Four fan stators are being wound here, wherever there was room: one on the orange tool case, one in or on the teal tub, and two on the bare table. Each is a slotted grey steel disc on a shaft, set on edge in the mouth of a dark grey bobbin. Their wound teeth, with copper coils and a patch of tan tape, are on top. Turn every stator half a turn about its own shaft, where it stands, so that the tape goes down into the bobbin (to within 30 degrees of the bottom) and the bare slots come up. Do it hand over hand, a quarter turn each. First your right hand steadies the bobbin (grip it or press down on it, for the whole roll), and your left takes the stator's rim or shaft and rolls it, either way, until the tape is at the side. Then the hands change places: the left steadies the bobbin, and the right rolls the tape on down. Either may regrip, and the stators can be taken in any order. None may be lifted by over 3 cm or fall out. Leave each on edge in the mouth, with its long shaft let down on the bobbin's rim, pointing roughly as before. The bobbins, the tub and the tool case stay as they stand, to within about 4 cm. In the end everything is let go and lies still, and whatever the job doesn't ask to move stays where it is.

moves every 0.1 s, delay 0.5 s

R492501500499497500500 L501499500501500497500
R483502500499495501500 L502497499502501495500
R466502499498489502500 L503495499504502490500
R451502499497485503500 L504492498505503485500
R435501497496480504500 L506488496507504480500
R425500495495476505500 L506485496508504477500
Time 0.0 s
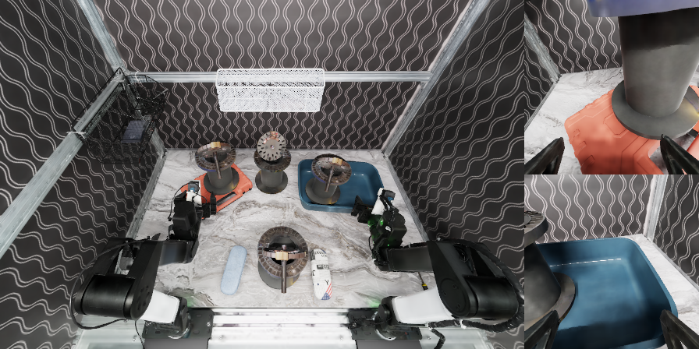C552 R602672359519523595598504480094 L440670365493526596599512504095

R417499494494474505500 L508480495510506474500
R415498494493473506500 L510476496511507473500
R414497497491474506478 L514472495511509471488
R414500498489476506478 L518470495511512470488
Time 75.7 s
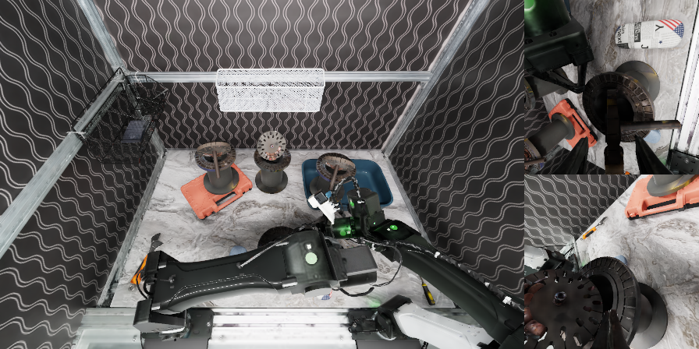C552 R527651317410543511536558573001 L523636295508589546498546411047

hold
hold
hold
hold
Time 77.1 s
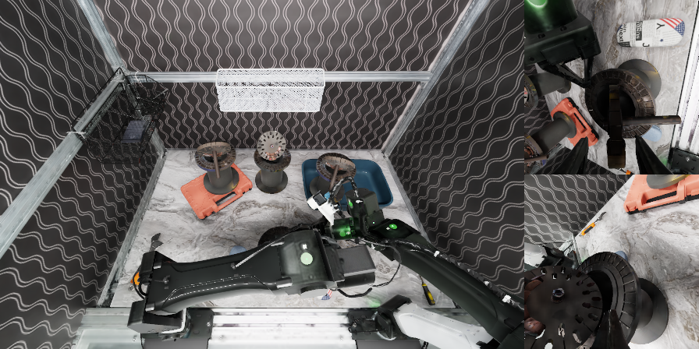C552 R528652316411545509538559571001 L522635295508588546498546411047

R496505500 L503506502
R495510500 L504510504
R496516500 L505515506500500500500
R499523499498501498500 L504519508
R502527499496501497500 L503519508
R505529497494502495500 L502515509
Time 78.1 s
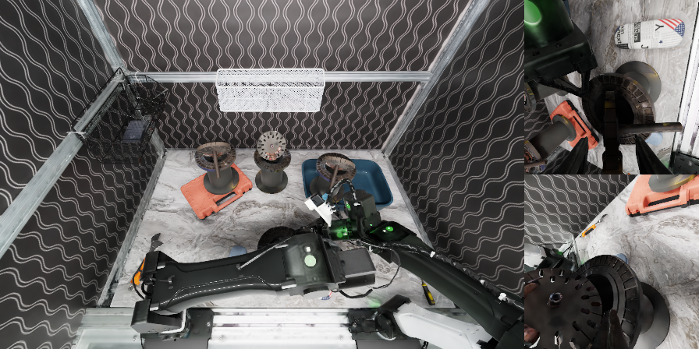C552 R526655316411544510537558573001 L524640295508588546496547412047

R509531493490503492505 L496498503
R509531492490502492500 L496496503
R509531492490502492500 L496496502
R509530492490502492500 L495496502
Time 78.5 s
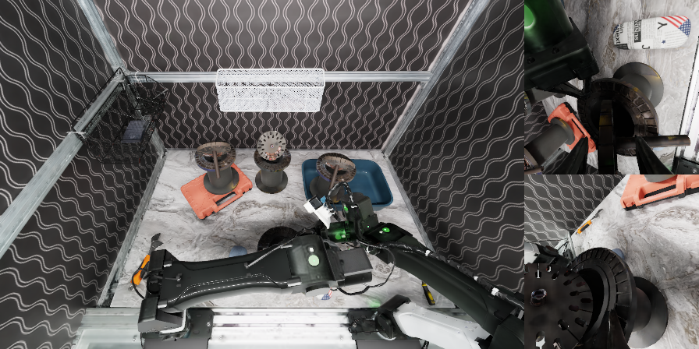C552 R526658316412546510539559571001 L525644297507588546495547412047

R509530492490502492500 L495496502
R509530492490502492500 L496496502
R509530492490502492500 L498498501
R509530492490502492500
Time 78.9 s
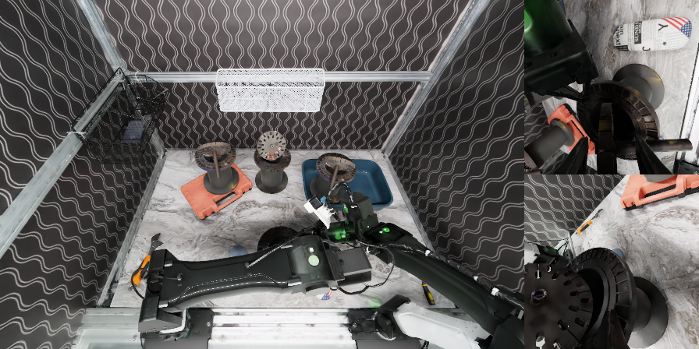C552 R526658316412546510538559571001 L525645297507588546495547412047

R509530492490502492500 L500502499
R509530492490502492500
R509530492490502492500
R509530492490502492500
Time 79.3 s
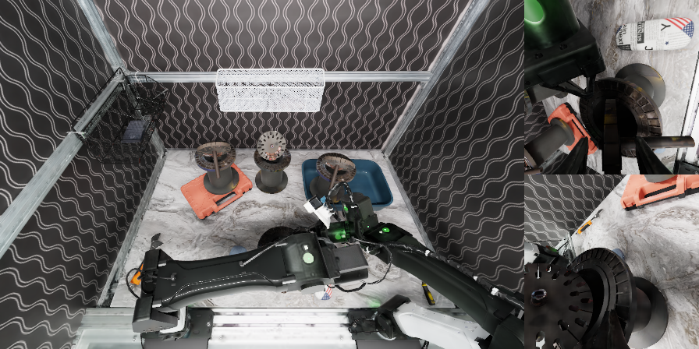C552 R526658316412546510538559571001 L524643298509588547498547412047

R509530492490502492500 L500501500500500501460
R509530492490502492500 L500501500500500501460
R509530492490502492500 L500501500500500501473
R509530492490502492500 L500501500500500501488
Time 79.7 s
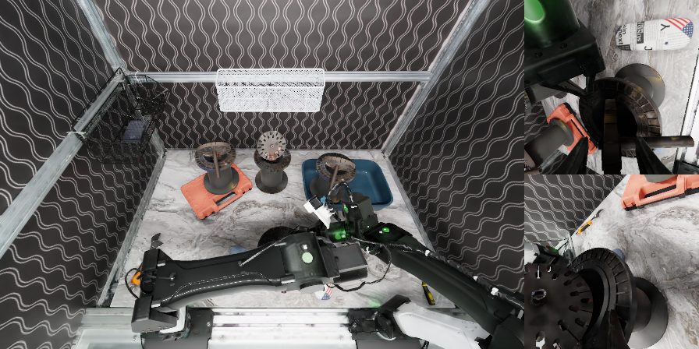C552 R526658316412546510538559571001 L524643298509588546497547412047

R509530492490502492500 L500501500500500501488
R509530492490502492500 L500501500500500501488
R509530492490502492500 L501496500500502497490
R509530492490502492500 L502492501500503494490
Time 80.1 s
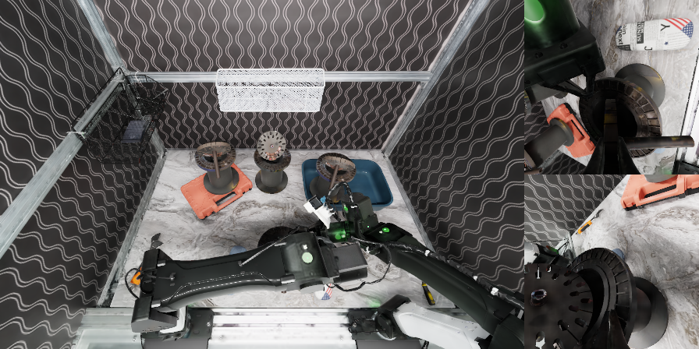C552 R526658316412546510538559571001 L524643298509588546497547412012

R509530492490502492500 L502486500500506487490
R509530492490502492500 L501481499500509482490
R509530492490502492500 L500479498500511477490
R510530492490503492500 L500478499501511476490
R510530492490503492500 L500479500501511475490
R510530492490503491500 L500480501502510476490
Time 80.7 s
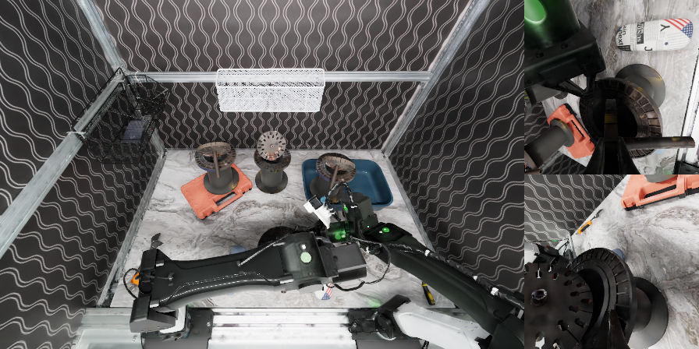C552 R526658316412546509538559571001 L523643298512588546497547412012

R509529492490503491500 L500480502502510476490
R510529492490503491500 L500481502502510476490
R510529492490503491500 L500482503502510476490
R510529492490503491500 L499482503503509476490
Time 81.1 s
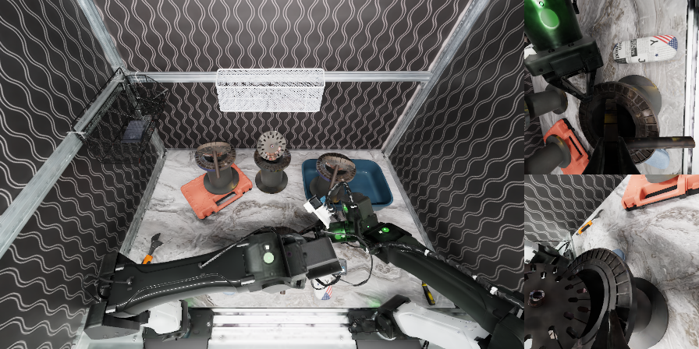C552 R526657316411545509537559572001 L521641296533585541495545411012

R510529492490503491500 L499483503503509476490
R510529492490503491500 L500483502503509476490
R510529492490503491500 L500483503502510476490
R510529492490503491500 L499484503502510476490
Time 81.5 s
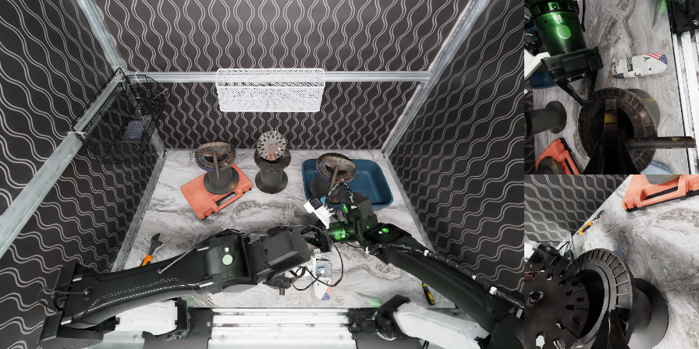C552 R526657316411545509537559572001 L519640295554577534494544410012

R510529492490503491500 L500484502502510476490
R510529492490503491500 L499484501503510476490
R510529493490503491500 L499484501503510476490
R510529493490503491500 L499484501503511476490
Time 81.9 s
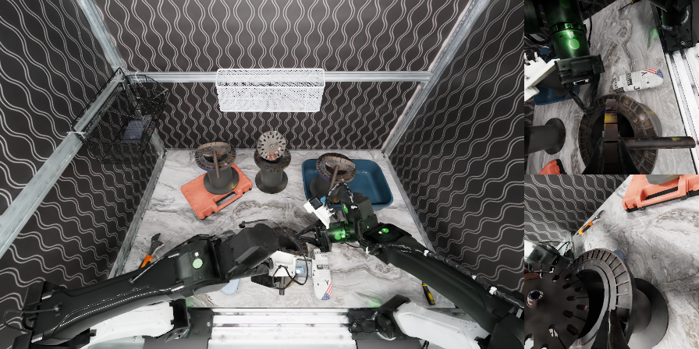C552 R526657316411545509537559572001 L517639295571565528494544411012

R510529493490503491500 L499484501503512475490
R510529492490503491500 L499483500503512475490
R510529492490503491500 L499483499504513474490
R510529492490503491500 L499484499504513474490
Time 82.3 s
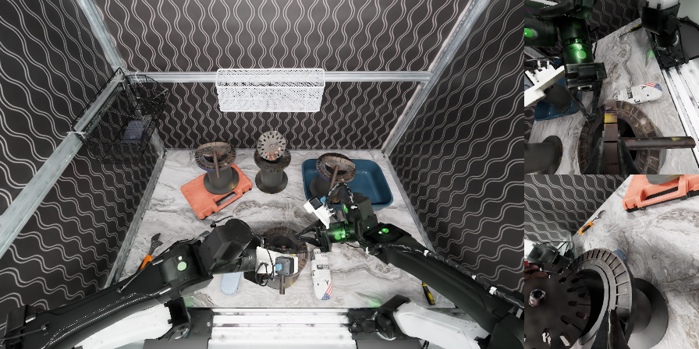C552 R526657316411545509537559572001 L514639296585549520495544411012

R510529492490503491500 L499486500504512475490
R510529492490503491500 L498488499504512476490
R510529492489503491500 L498490498504510479490
R510529492489503491500 L499493498503509483490
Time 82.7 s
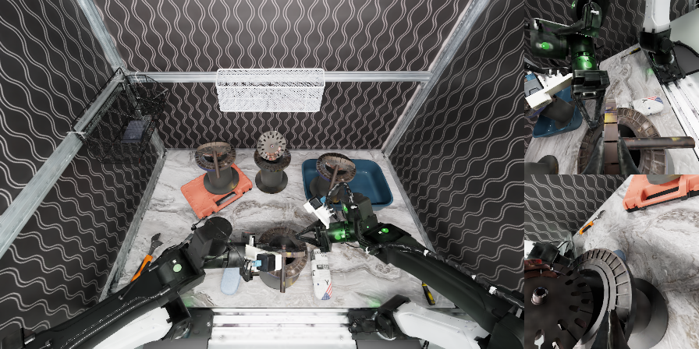C552 R526657316411545509537559572001 L512640297594532512496545411012

R510529492489503491500 L499495497503507488490
R510529492489503491500 L499498498502505491490
R510529492489503491500 L500498498502503494490
R510529492489503491500 L501497498502502496490
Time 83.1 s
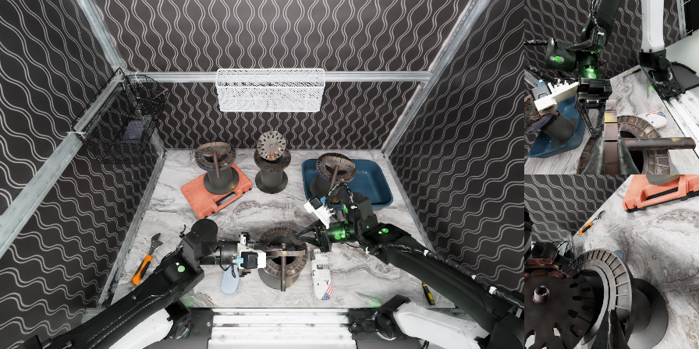C552 R526657316411544509537559572001 L510640298599512503498545411012

R510529491489503491500 L501497498502501497490
R510529491489503491500 L501498498502501498490
R510529492489503491500 L501498498502501498490
R510529492489503491500 L501499498
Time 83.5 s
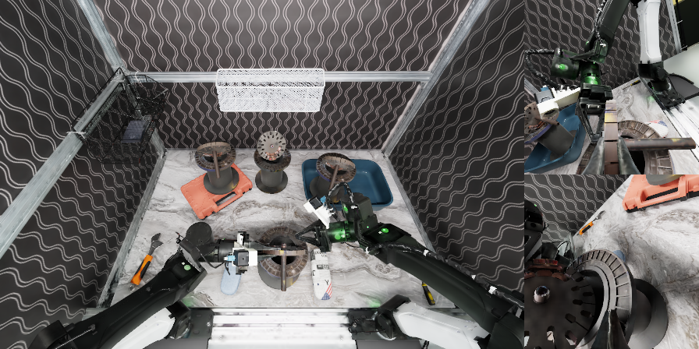C552 R526657317411544509537559572001 L509641298600503499498545411012

R510529492489503491500 L502499499
R510529491489503491500
R508520493492502493500 L501499499502500498540
R505511495495501496500 L501498499502501498540
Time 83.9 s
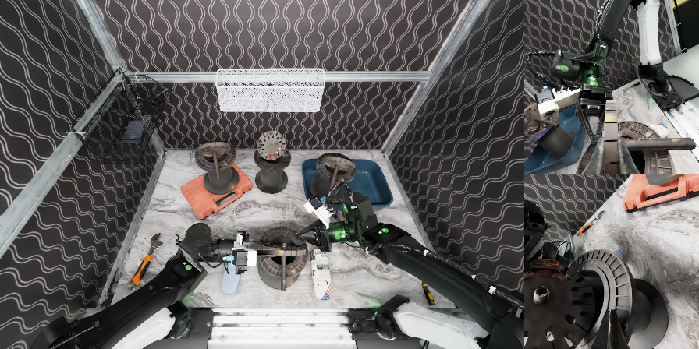C552 R526657317411544509537559572001 L509641298600502498498545411012

R503503497497500498500 L498498498502501498529
R501494498500499500500 L495497497
R502488498500499501500 L486498496500502500500
R503483498501499502500 L479498494499503500500
R506467500507498510506 L473496497491503503500
R507451501513496519506 L472498498483504506500
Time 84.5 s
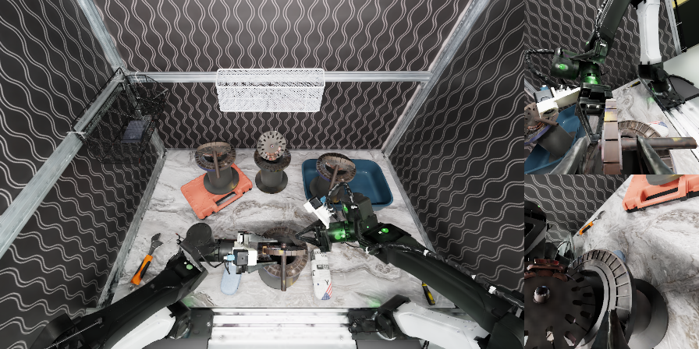C552 R526657317411544509537559572001 L510641299600502498498545411051

R510437494523491527526 L475498509469500509500
R510432482530485532525 L480494520460495511500
R510439470539479530532 L489502524451492514470
R510445463547476527520 L495513525446490517470
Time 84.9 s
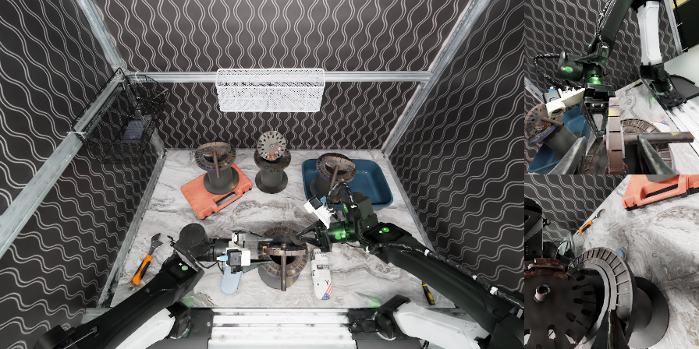C552 R527657316411545509538560571002 L504639299600501500499547412051

R507458460556477521510 L503529520443490522468
R506469460563480517500 L506535517444490525483
R502480465565486514500 L508537511451491527494
R500488471565492512500 L509534506457493527500
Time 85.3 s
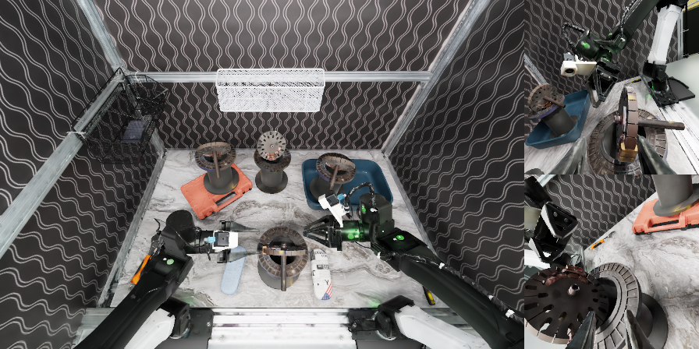C552 R531645315403521512522552582037 L497635306599509505503522403038

R495493479557497510500 L507530502466495525500
R492496486548500509500 L505525499473496522500
R492495493536502507500 L503517496481498516500
R494494497527503506500 L502509495487499511500
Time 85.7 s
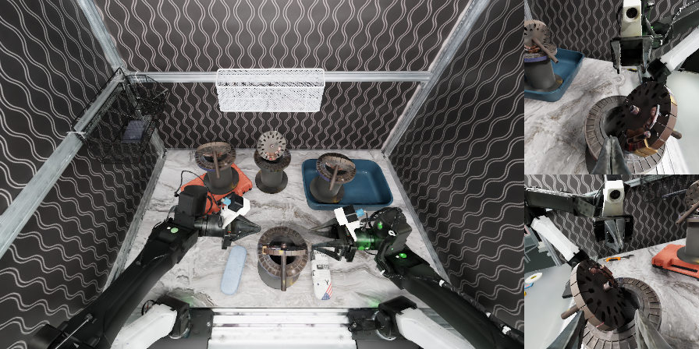C552 R533641306400502501501513599047 L500643315594533502512471405002

R497490500519503505500 L500504496492499506500
R499488499515502504500 L499500496495499503500
R500488500511501503500 L499498497497499502500
R500490499508500503500 L500497498
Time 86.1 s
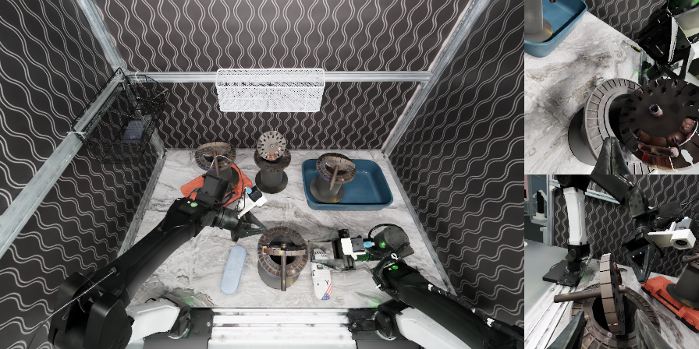C552 R531644300400496497498472596047 L503652317585553493524450417002

R500490498507500503500 L500496498
R500490498506499502500 L501496498
R501492498505499502500 L501497499
R501494498504499501500 L500498499
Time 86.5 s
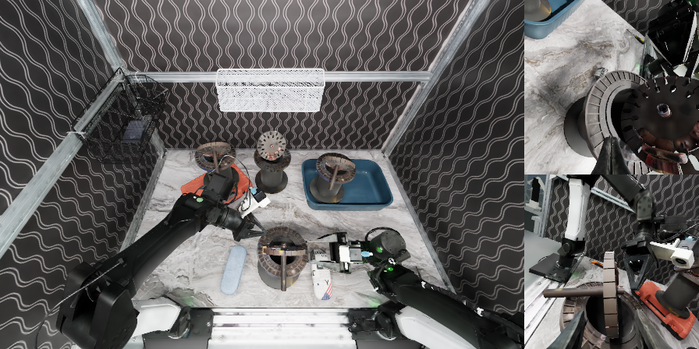C552 R530645300400495499501462593047 L503653317582556491527447420002

R500495499
R500497499
R500498499
R500498500
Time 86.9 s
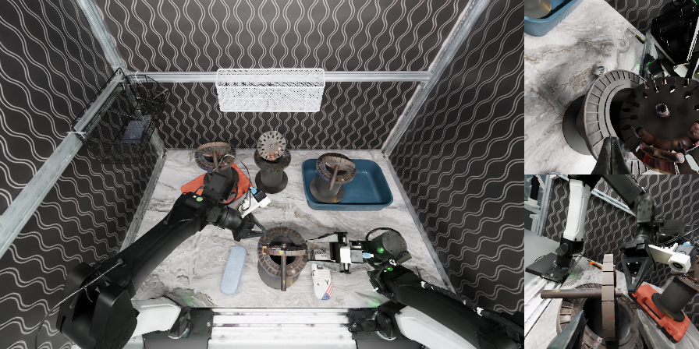C552 R530643300400494499502459591047 L503653316581557490528446421002

R500498500
hold
hold
hold
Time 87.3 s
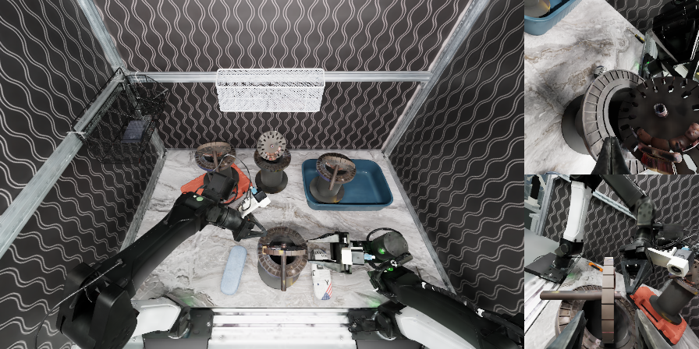C552 R530643300400493498501457590047 L503653316581557490528446421002

hold
hold
R496501501499501500500 L502502500
R493501502 L503504499
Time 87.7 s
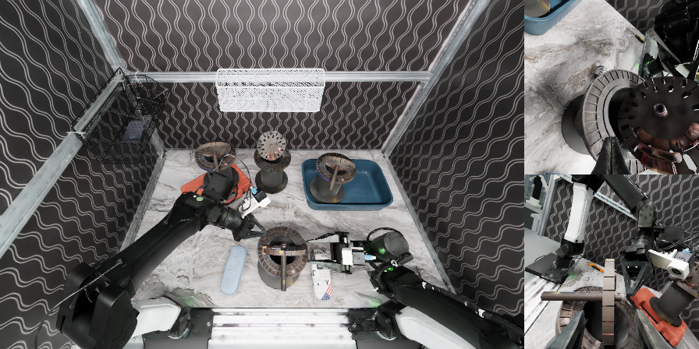C552 R530642299400493497501456590047 L503653316581557490528446421002

R487500502 L503508500
R483500503499503500500 L504513499
R483501504498503500500 L501518498499500501500
R485501505498504500500 L499522497498500502500
R489502506498504499500 L497524497497499505500
R492501505499503500500 L494527497495498507500
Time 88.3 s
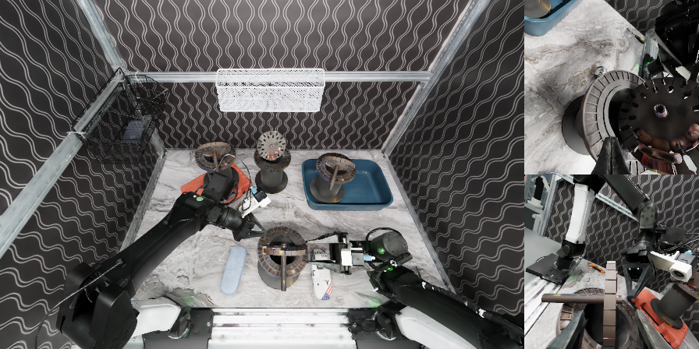C552 R528642299400493496499455589047 L504652316582557490528446421002

R495502505499503500500 L493528496494498509500
R497503505 L492529495494498509500
R498501504 L493525494494498508500
R499500503 L493524494494498508500
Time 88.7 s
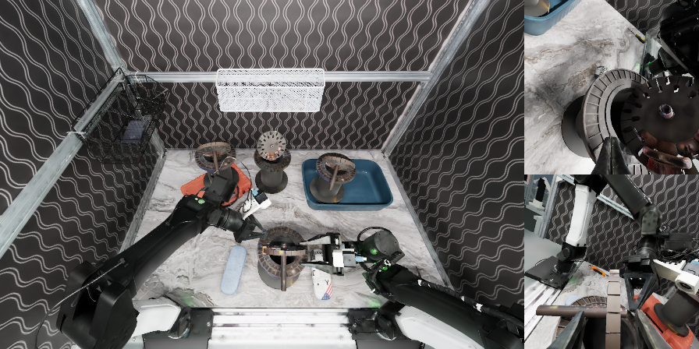C552 R523642298400493495499456590047 L504655316582557490528446421002

R499500502 L493525494494498508500
R499500502 L493524494495499508500
L493524494495499507500
L493524494495499507500
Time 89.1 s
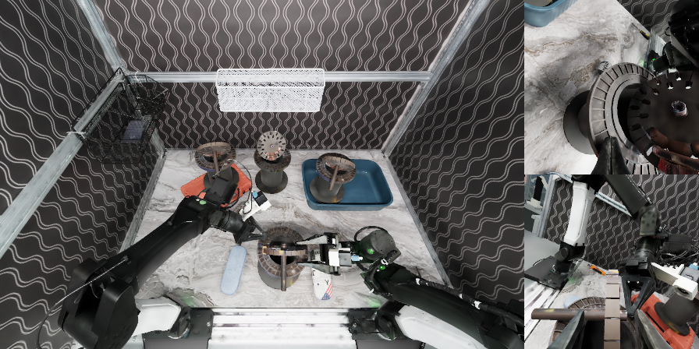C552 R522642298400493497500457590047 L503658316580559490530446422002

L493523494494499507500
L493523494494499507500
L493523494494499507500
L493524494494499507500
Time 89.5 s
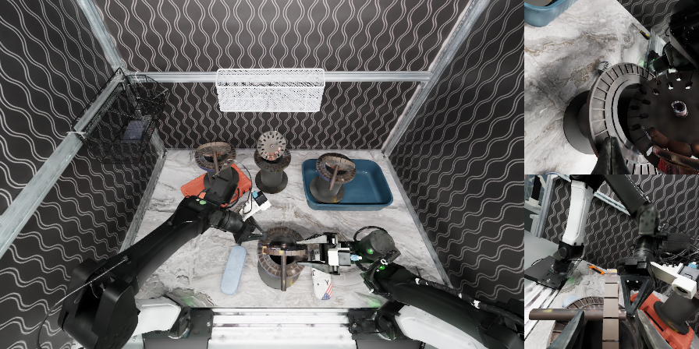C552 R522642299400493498501457590047 L503658316580559490530446422002

L493524494494499508500
L493524494494499508500
R500501500500500499460 L493524494494499507500
R500501499500500499460 L493523494494499507500
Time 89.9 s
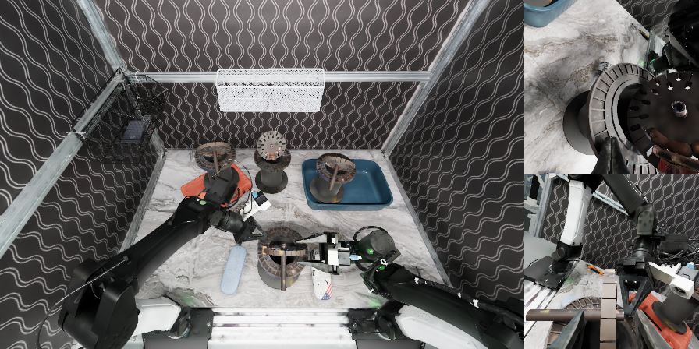C552 R522642299400493498501457590047 L503658316580559490530446422002

R500501500500500499474 L493523494494499508500
R500501500499500500489 L493524494494499508500
R500501500499500500489 L493524494494499508500
R500500500499500500489 L493523494494499508500
R500501501498501498490 L493523494494499507500
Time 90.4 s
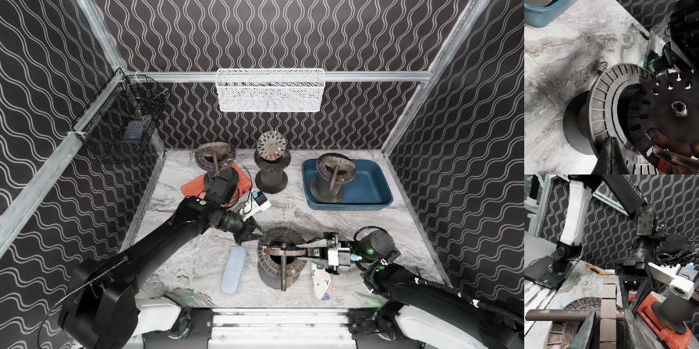C552 R522642299400493498501456590011 L503658316580559490530446422002

R499503501497502496490 L493523494494499508500
R498502501497503492490 L493523494494499508500
R498502501496505489490 L493523494494499508500
R497500501496506487490 L493523494494499508500
R497499501497507485490 L493524494494499508500
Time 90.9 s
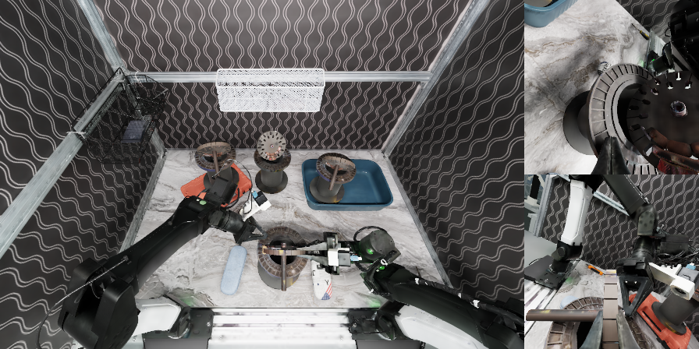C552 R522642299400493498501456590012 L503658316580559490530446422002

R496498502498508483490 L492524494494499508500
R496497502499509482490 L492523494494498508500
R496497502500511481490 L492523494494498508500
R496497503501511480490 L492524494494498508500
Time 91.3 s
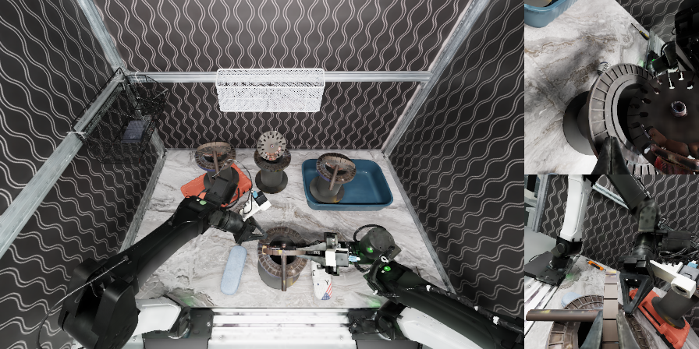C552 R522641299400501502501457590012 L503658316580559490530445422002

R496498503501511480490 L492523495495498508500
R497497504502511480490 L492523495495498508500
R497498505502512481490 L492523495495498508500
R497498506502512481490 L492523495495498508500
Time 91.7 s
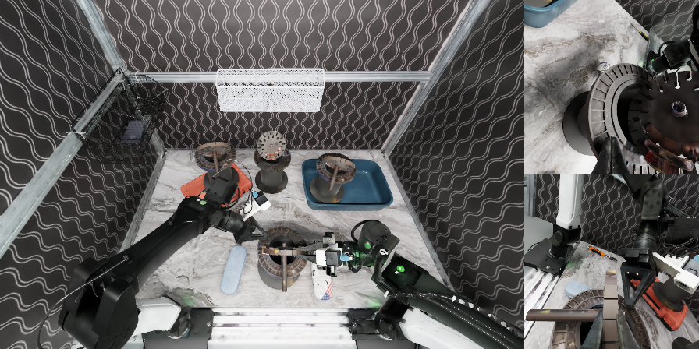C552 R520640298402519509501459591012 L504658316581558490530445422001

R498498506502512482490 L492523495495498508500
R498497507501512482490 L491523495495498508500
R498498508501513482490 L491523495495498509500
R498498508501514482490 L491523495495498509500
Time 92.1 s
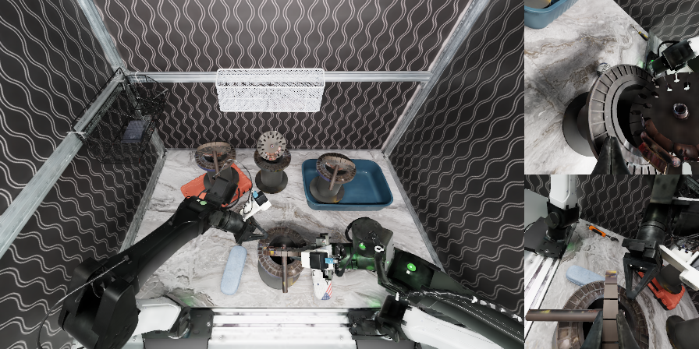C552 R517640297410539517499458591012 L504658316581558490529446421001

R498498508501514483490 L491523495494498509500
R499498508501514483490 L491523495494498509500
R499498509501514484490 L491523495494498509500
R500498509501514483490 L491523495494498509500
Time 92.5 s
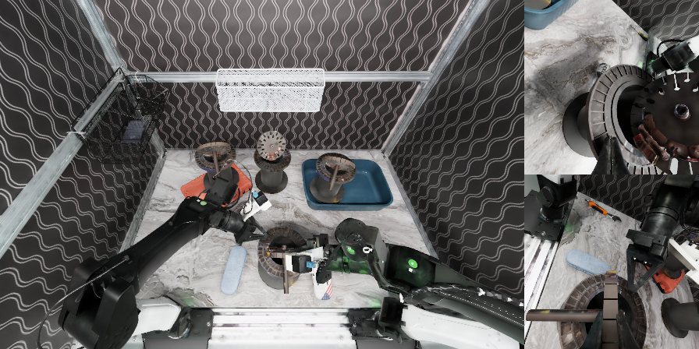C552 R515639296421556524497457590012 L504658316581558490529446421001

R500498509501515483490 L491523495495498509500
R500498509502515483490 L490523495495498509500
R501498509502515483490 L490523495495498509500
R501498509502514483490 L490523495495498509500
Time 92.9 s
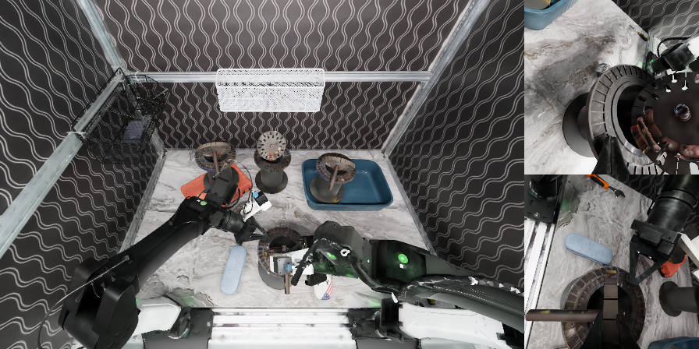C552 R513640296436571531496457590012 L504658316581557490529445421001

R501499509502514482490 L490523495495498509500
R501500509503514482490 L490523495495498509500
R501500509504513484490 L490523495495498509500
R500501508504512486490 L490523495495498509500
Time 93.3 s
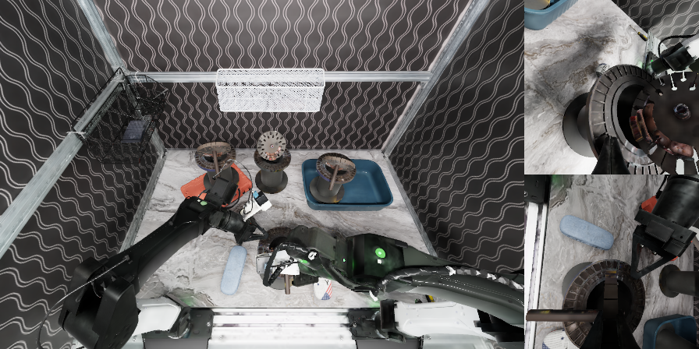C552 R511641297455582536496458591012 L504658316581557490528445421001

R500500508504510490490 L490523495495498509500
R500499508504508493490 L490523495495498509500
R501498507504505496490 L490523495495498509500
R501497507504504498490 L490523495495498509500
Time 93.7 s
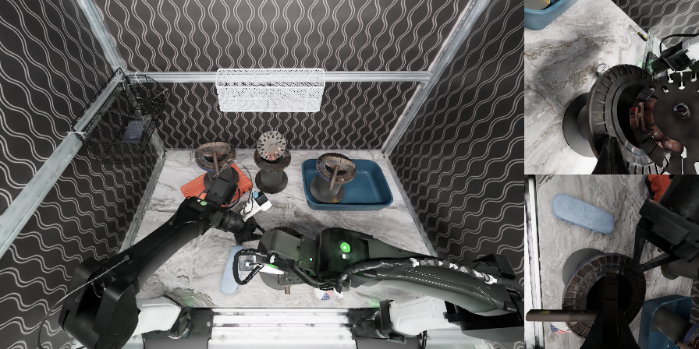C552 R508642297475589539497459591012 L504658316581557490528445421001

R502497507503503499490 L490523495495498509500
R502497507503503499490 L490522495495498509500
R502497506503503499490 L490523495494498509500
R501496506503502499490 L490523495494498509500
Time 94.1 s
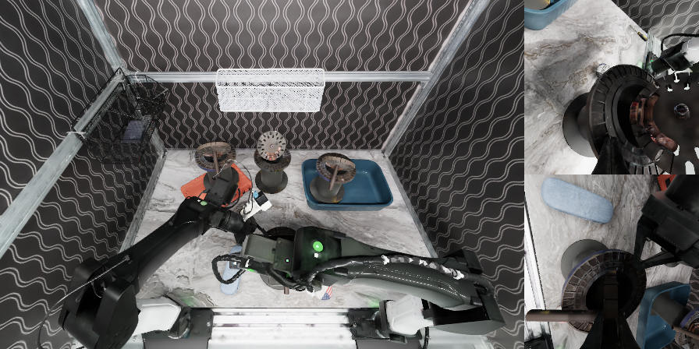C552 R508643298486590541499458591012 L504658316581557490528445421001

R502496506503502499490 L490523495495498509500
R502496505503502499490 L490523495495498509500
R502496504503501500490 L490523495495498509500
R502496504 L490523495495498509500
